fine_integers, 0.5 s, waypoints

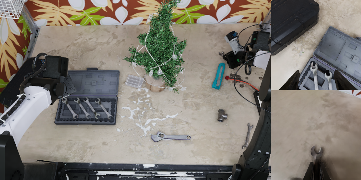R 544 -362 14, 64 31 -71, 46 -89 2, 12. L 324 330 113, 49 31 -81, 50 -87 -3, 59. Camera -119 1 853, 50 5 -86, 2 -100 -4
54409,-36244,1392,-26872,-6622,-11181,1166,32391,33016,11253,-27333,-7144,-8695,5855

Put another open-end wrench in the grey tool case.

53246,-36234,-457,-27142,-6244,-10232,0,40755,37026,13154,-30537,-3116,-5003,5958
